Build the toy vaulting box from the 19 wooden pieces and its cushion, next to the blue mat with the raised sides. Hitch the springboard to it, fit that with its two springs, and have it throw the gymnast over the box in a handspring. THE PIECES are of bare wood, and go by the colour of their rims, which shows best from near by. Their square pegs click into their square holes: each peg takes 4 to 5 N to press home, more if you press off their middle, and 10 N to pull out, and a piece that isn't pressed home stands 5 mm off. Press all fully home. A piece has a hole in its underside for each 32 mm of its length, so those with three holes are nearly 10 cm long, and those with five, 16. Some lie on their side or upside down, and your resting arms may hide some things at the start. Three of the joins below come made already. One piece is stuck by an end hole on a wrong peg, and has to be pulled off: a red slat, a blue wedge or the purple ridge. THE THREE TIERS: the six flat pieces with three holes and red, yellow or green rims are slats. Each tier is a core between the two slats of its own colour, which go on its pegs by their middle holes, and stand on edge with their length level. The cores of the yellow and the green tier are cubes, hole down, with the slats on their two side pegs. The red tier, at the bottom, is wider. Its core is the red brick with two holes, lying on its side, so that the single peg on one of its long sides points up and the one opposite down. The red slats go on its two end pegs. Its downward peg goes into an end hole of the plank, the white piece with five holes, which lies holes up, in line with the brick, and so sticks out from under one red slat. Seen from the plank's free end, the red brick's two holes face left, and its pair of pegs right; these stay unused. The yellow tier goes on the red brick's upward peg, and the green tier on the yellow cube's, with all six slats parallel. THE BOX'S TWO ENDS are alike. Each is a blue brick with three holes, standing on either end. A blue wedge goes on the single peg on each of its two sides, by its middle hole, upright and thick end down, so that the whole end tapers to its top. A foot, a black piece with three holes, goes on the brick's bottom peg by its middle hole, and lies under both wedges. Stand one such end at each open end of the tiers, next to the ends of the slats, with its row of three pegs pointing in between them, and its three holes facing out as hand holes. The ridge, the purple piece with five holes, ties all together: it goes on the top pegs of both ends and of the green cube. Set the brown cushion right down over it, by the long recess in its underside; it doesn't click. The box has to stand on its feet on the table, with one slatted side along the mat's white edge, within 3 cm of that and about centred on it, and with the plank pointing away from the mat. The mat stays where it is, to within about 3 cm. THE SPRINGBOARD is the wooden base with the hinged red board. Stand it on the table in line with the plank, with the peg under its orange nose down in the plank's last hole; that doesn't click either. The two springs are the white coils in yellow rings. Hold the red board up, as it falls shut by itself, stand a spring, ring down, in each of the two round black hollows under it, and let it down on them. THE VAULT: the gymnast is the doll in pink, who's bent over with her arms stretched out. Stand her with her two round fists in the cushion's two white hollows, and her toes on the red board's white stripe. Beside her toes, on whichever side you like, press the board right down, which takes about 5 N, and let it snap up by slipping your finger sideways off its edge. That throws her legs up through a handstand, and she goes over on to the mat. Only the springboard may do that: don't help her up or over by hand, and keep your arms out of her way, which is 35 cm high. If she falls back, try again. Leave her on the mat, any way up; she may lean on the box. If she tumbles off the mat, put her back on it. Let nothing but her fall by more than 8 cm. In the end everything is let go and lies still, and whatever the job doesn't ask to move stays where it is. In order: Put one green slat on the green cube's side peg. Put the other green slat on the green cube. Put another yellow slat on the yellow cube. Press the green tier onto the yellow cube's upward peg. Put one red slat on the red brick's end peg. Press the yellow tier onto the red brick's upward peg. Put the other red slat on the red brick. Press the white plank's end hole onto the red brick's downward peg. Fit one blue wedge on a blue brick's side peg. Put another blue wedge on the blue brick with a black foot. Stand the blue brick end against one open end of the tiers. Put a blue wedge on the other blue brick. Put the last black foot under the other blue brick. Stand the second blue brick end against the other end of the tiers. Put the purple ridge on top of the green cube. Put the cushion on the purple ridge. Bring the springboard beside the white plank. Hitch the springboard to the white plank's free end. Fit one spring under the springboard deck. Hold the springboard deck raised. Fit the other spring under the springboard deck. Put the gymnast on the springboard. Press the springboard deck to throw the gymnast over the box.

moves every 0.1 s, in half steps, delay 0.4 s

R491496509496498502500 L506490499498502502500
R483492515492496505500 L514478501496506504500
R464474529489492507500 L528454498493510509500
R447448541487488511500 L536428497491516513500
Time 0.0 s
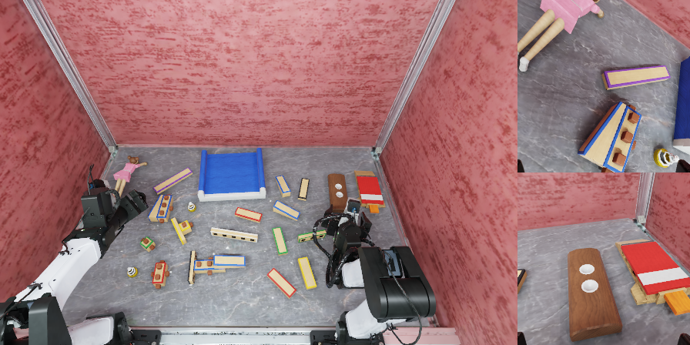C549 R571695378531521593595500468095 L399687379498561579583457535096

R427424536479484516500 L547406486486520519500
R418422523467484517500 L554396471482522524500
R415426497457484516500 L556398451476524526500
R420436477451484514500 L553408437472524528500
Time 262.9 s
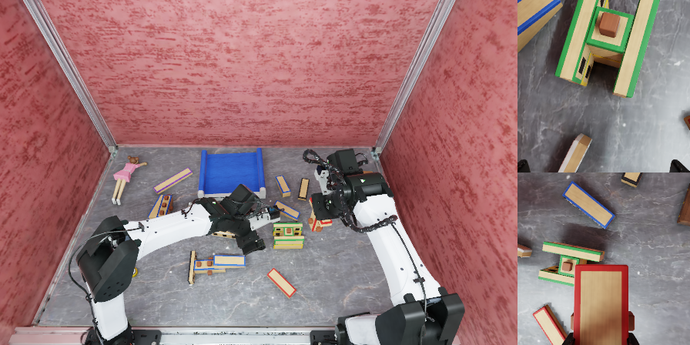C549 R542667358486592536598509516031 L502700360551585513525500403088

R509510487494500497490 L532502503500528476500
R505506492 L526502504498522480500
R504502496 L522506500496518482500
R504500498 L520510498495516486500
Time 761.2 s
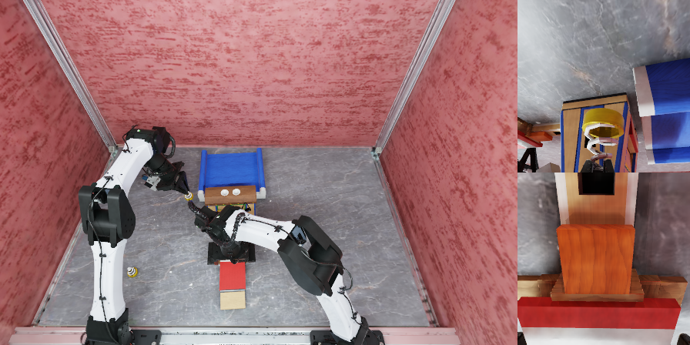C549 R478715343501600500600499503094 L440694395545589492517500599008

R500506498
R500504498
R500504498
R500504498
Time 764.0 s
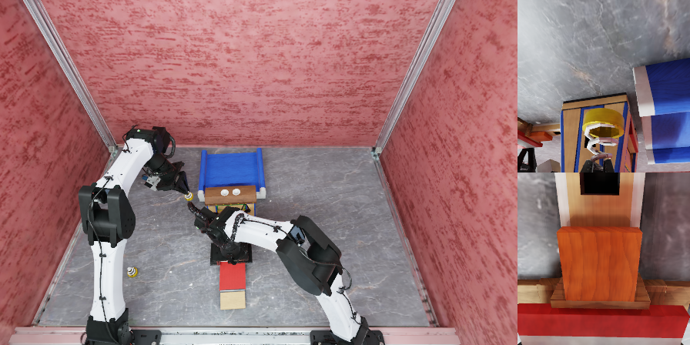C549 R477716342501600500600499503078 L440694395545589492517500599008

R500494502508500499500
R500488502514500501500
R502482502522502500500
R502474500532500501500
R502464500538500503500
R500456500543500504500
R500452498543500504500
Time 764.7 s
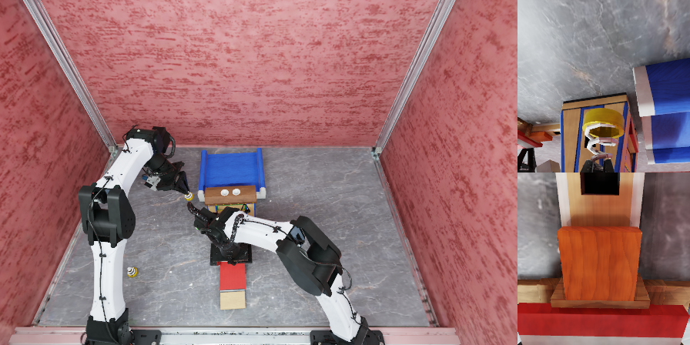C549 R477716343501600504600498503078 L440694395545589492517500599008

R499452494543500504500
R499452492543500504500
R501454490541500505500
R503456486541500505500
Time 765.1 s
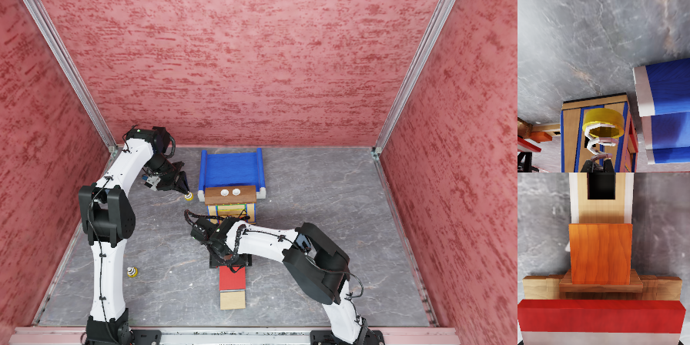C549 R477713343501597523600498503078 L440694395545589492517500599008

R505458484539500507500
R504458482539500507500
R504460480539500505500
R504462478537500505500
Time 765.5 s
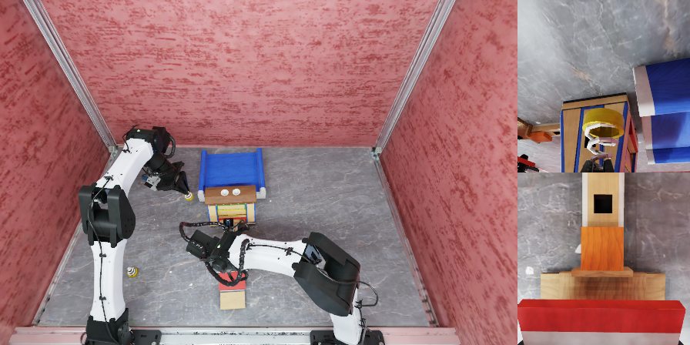C549 R477708342501590544600498503078 L440694395545589492517500599008

R506464475537500505500
R506466473537500505500
R506468471537500505500
R505470469535500505500
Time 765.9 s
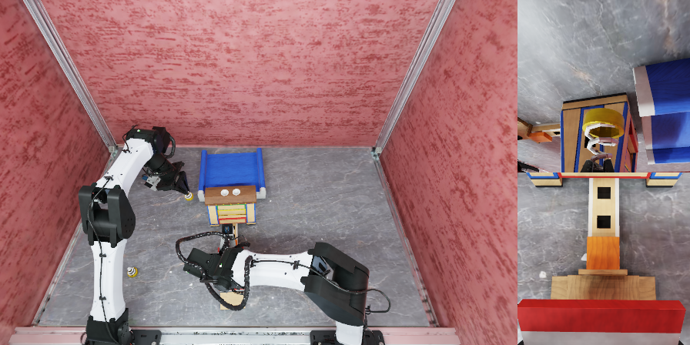C549 R477704340500578563600498502078 L440694395545589492517500598008

R507474469535498505500
R507476469535498505500
R508480471529498506500
R508484473522498504500
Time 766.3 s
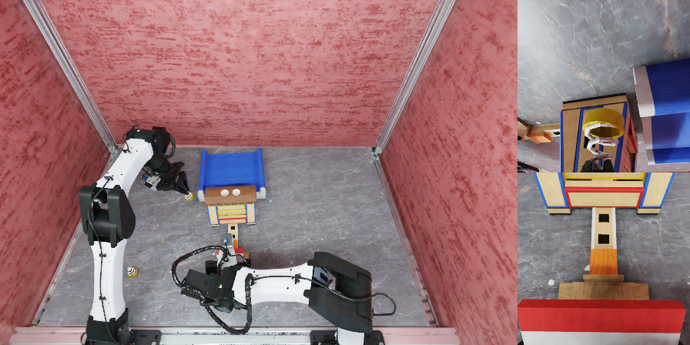C549 R477700337500562578600498502078 L440694395545589492517500598008

R506488477516498503500
R504490482512498503500
R503494488508498501500
R503496492
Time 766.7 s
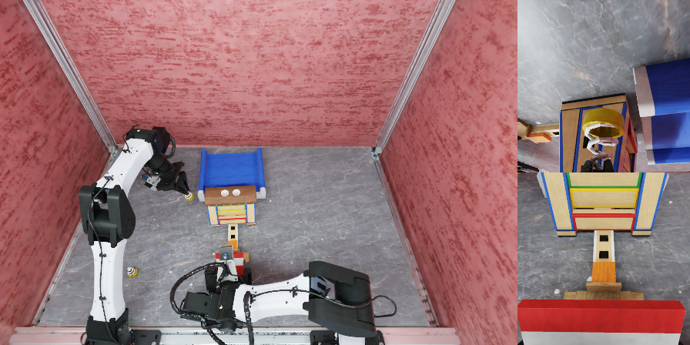C549 R477697333499547588600500502078 L440694395545589492517500598008

R503498494
R502498496
R502498496
R502498496
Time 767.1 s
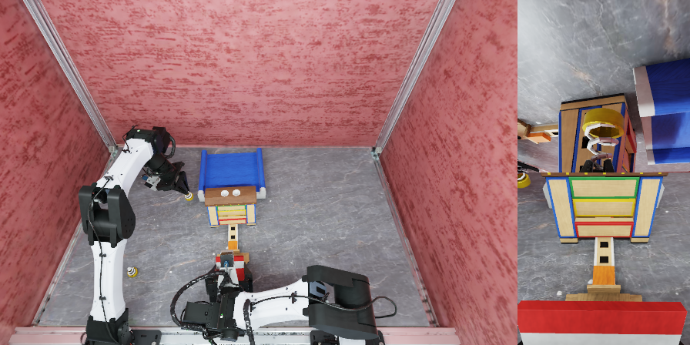C549 R478696332498543590600500502078 L440694395545589492517500598008

R502498496
R502498496
R502498496
R502498496
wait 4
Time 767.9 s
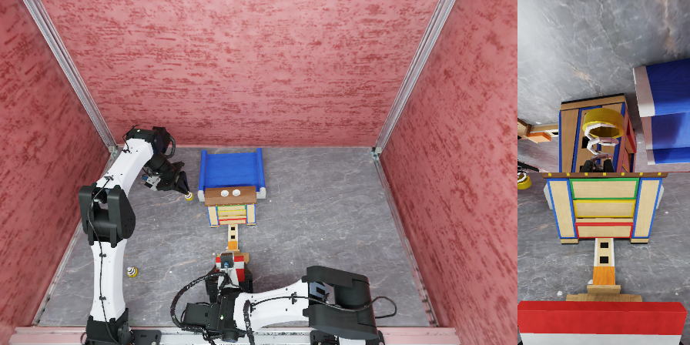C549 R478696332498542591600500502078 L440694395545589492517500598008

L501500486500502500500
L500502472500506500500
L499504444500512502500
L499488424504516502500
L505472415512522501500
L507470417516526501500
L507482417514528501500
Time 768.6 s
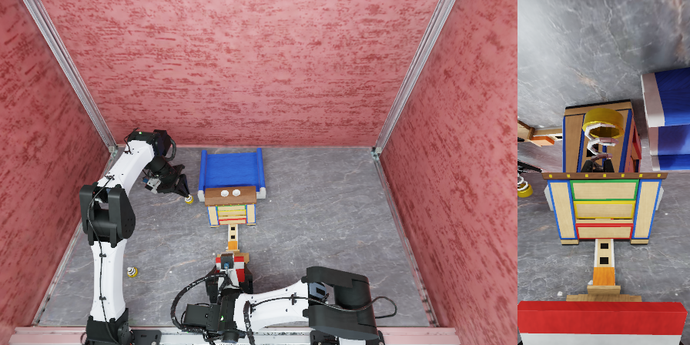C549 R478696331498541591600501502078 L439699391544589486519505598008

L501492446512520503500
L501498444510524503500
L501500438510528505500
L503502417508532505500
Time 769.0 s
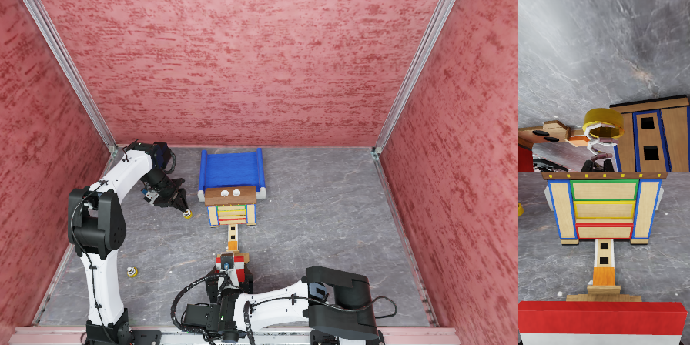C549 R478696331498541591600501502078 L441697376543589482530504595008

L506498411508540505500
L507498413510544505500
L501498436510536505500
L501498438508538505500
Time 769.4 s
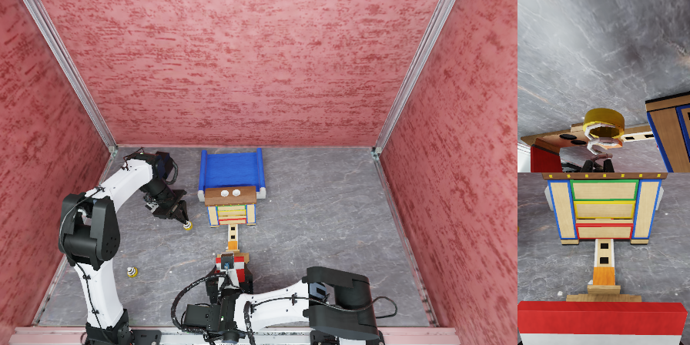C549 R478696331497541591600501503078 L442699365540589477542504591008

L503498438506544505500
L504496429504550506500
L508494425503554506500
L506488427501554506500
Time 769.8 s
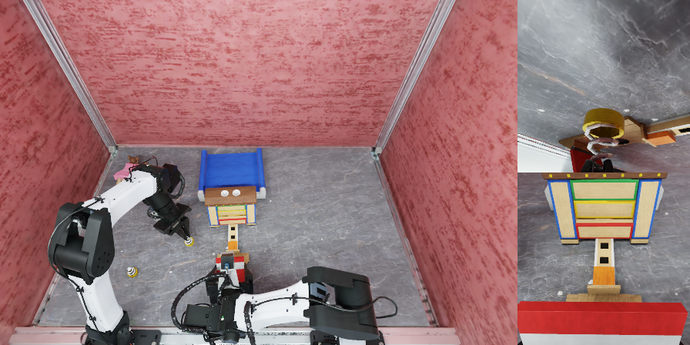C549 R478696331497542591600501503078 L445700354535589471559503580008

L506486431501554506500
L515482439499554506500
L521478446499554506500
L531476465499544506500
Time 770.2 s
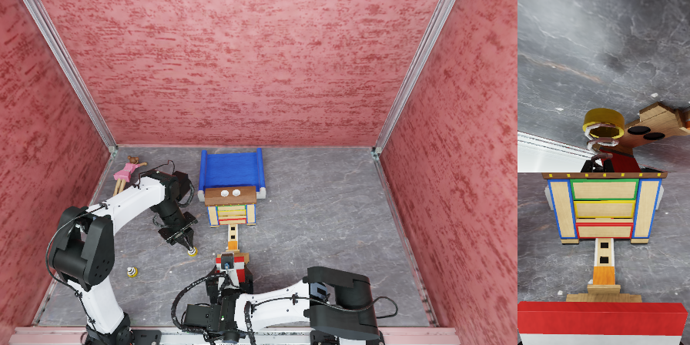C549 R478696331497542591600501503078 L448700345527590465578501563008

L539480485499534506500
L540488495495524508500
L538492495493520509500
L540496493495516508500
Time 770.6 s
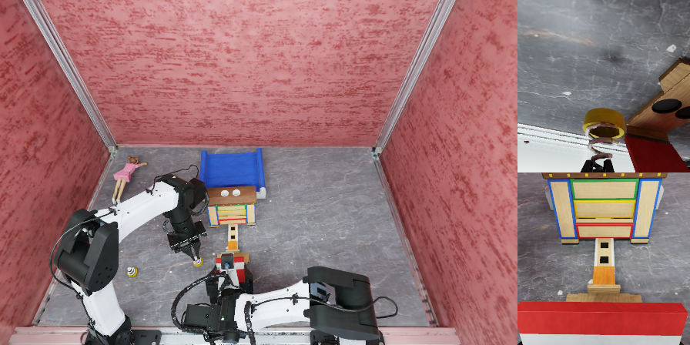C549 R478696331497542591600501503078 L455698338517590460592500539008

L541502490495514508500
L545506490495510510500
L543510492495508510500
L527506492495502508500
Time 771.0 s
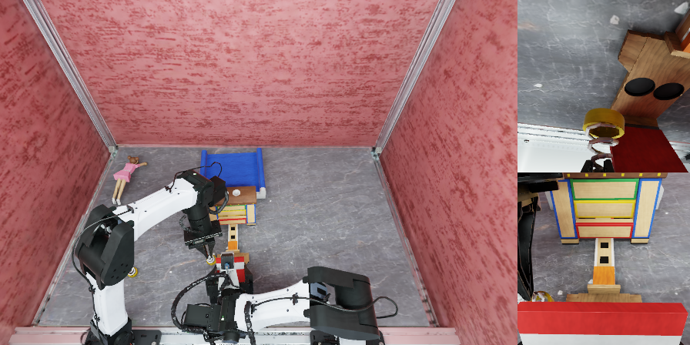C549 R478696331497542591600501503078 L465697339512590458596500527008

L515510489495500508500
L509512485495498508500
L511514487497498508500
L511516489497498506500
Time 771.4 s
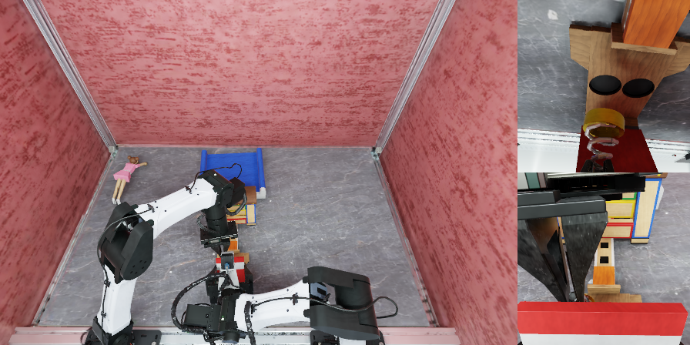C549 R478696331497542591600501503078 L475699340508590457598500519008

L511512491499498506500
L510510495
L508510497
L508512495
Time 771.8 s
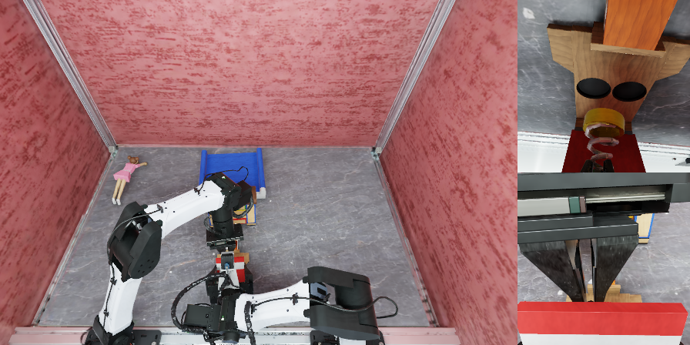C549 R478696331497542591600501503078 L477701338506589455598503518008

L508514495
L506512496
L502508496
L498504496
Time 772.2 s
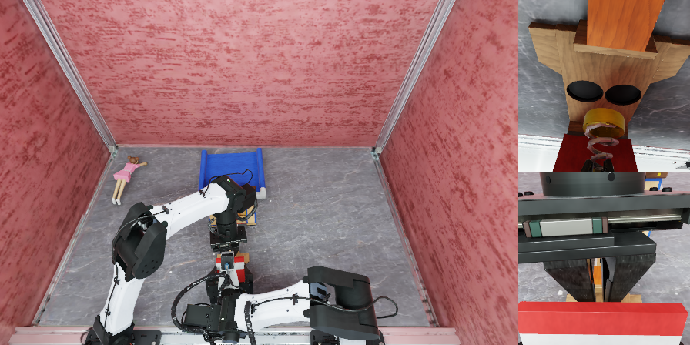C549 R478696331497542591600501503078 L479703338505589456598503518008

L496502496
L496502494
L496502494
L496502494
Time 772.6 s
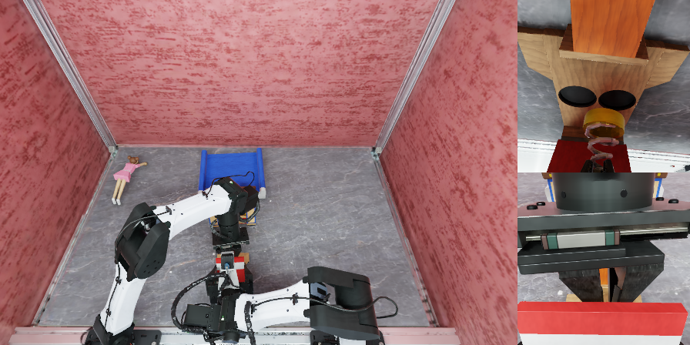C549 R478696331497542591600501503078 L480704338505590456598503518008

L496502494
L496502496
L496502496
L496502496
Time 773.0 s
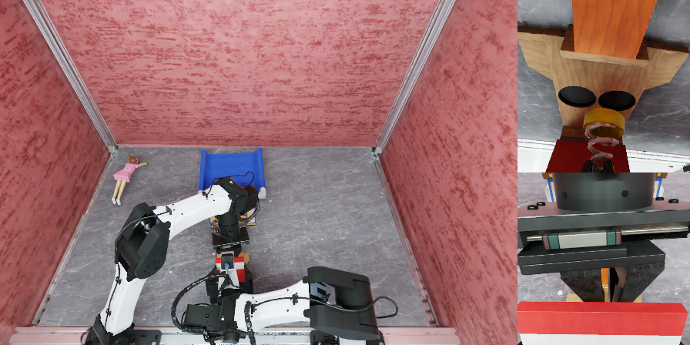C549 R478696331497542591600501503078 L480704338505590456598503519008

L496502496
L496502496
L496502496
L496502496
L496502496
L498500496
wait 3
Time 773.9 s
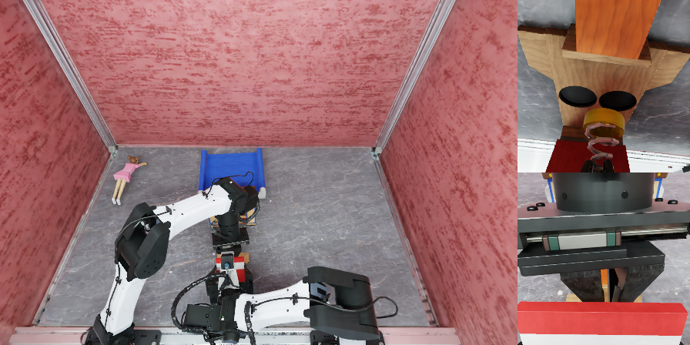C549 R478696331497542591600501503078 L480704338505590456598504520008

hold
L502504498
L504508498
L508512495
L512514495
L512512499
L514512503
L516514505
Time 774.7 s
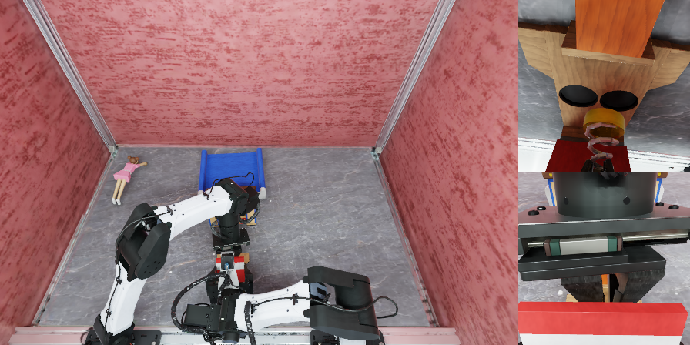C549 R478696331497542591600501503078 L480705337504589455598505520008

L514512505
L516512503
L514510503
L514510503
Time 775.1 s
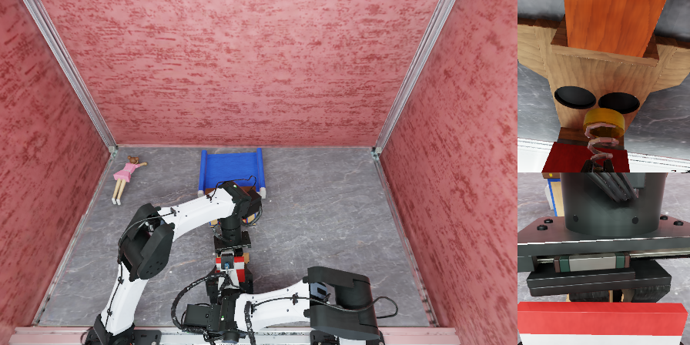C549 R478696331497542591600501503078 L481707336503589455598507519008

L512508503
L510506505
L508504505
L508504505
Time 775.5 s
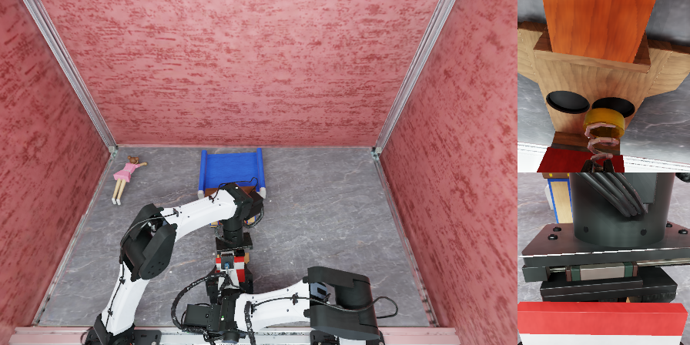C549 R478696331497542591600501503078 L482708335503589455598507519008

L508504505
L508504505
L508502505
L508502505
L508502503
L508502505
L508502505
L508502505
L508502505
L508502505
L506502503
L506500503
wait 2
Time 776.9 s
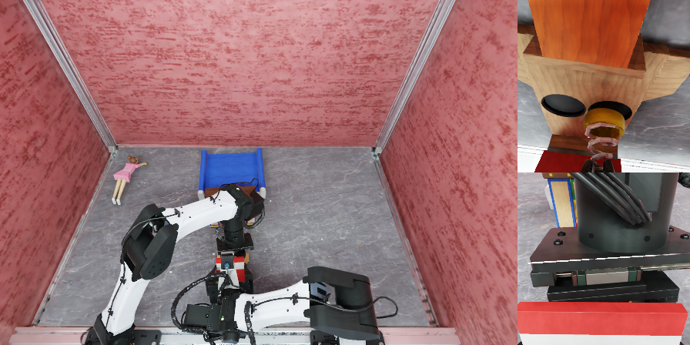C549 R478696331497542591600501503078 L482709335503589455598506519008

hold
L500502502500500500500
L500504500
L500506500498500502500
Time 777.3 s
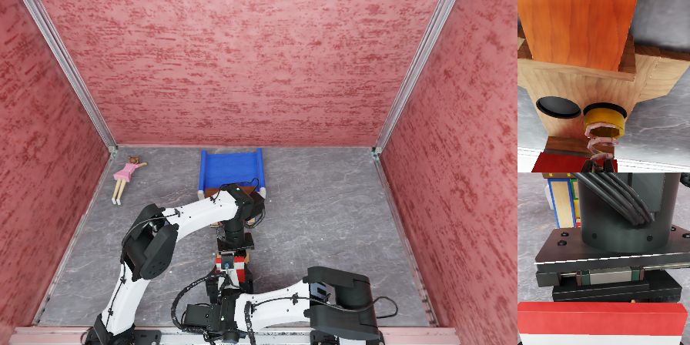C549 R478696331497542591600501503078 L483709336504589455598505520008

L500508500
L500506500
L500504500
hold
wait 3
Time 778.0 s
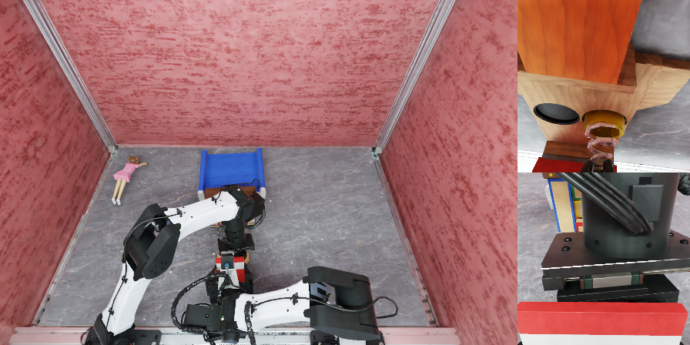C549 R478696331497542591600501503078 L483710336504589455598506520008

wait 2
L500502500498500502524
L500502500498500502524
L500500500500500502513
L500494502
L500490502
L500490502
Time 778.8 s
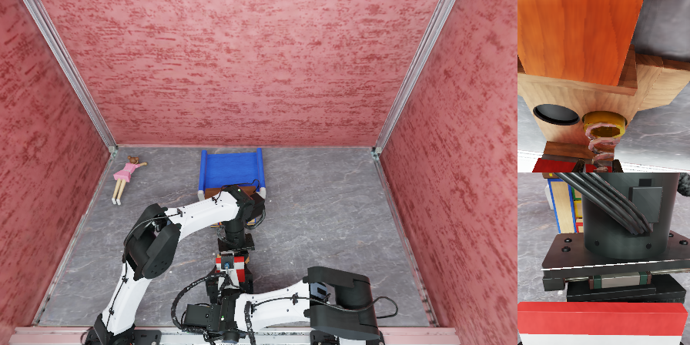C549 R478696331497542591600501503078 L483711336503589454598507520031

L496482502
L492476505
L485462507
L477450508
L469430511
L461414515504500496500
L460400520509500491500
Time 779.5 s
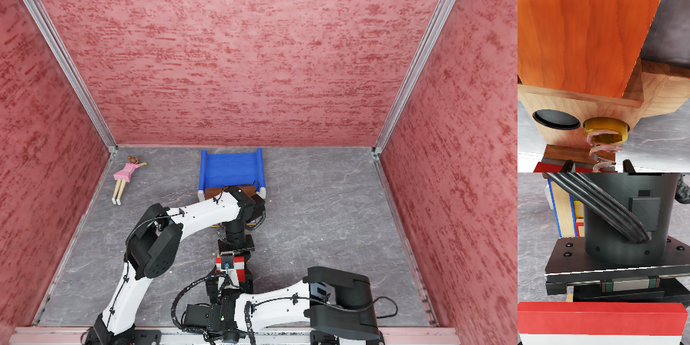C549 R478696331497542591600501503078 L482711335502588453598508520031

L462396519515500485500
L465398519517502483500
L465404517519502482500
L465412517519502482500
